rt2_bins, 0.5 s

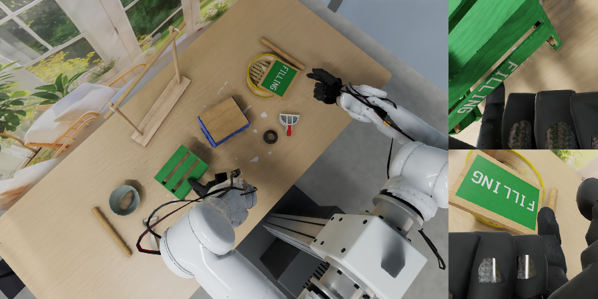R 357 -435 186, 97 -22 14, -13 3 99, 26, tips -6 -134 177, 0 -180 182, 3 -140 115, 13 -136 104, 23 -130 90. L 417 118 103, 98 12 -18, -18 -4 -98, 44, tips -37 123 185, -33 189 186, -9 137 114, 2 136 103, 13 133 91. Camera 287 129 1130, 12 -16 -98, -75 -66 1

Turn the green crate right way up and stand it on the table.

0 129 168 172 93 91 183 177 128 128 128 128 128 128 128 128 128 128 128 128 128 128 128 136 123 157 84 184 143 187 128 128 128 128 128 128 128 128 128 128 128 128 128 128 128
